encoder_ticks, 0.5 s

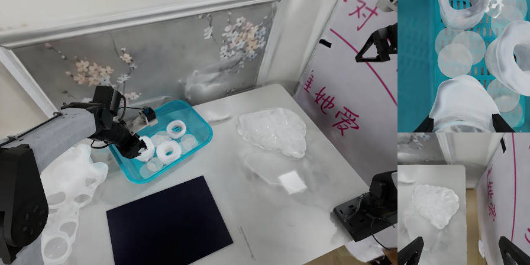R joints -13 75 98 -83 -7 -10, 274 -448 329, 52 0 -86, -1 -100 -1, 95. L joints -25 125 93 -42 19 44, 408 157 46, 10 -40 -91, -95 -31 3, 52. Camera -12 114 655, 54 -20 -82, -35 -94 0
1896,2904,3168,1105,1970,1929,95,1766,3465,3106,1565,2259,2547,52

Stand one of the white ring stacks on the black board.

1896,2904,3168,1105,1970,1929,95,1772,3425,3219,1411,2247,2551,48
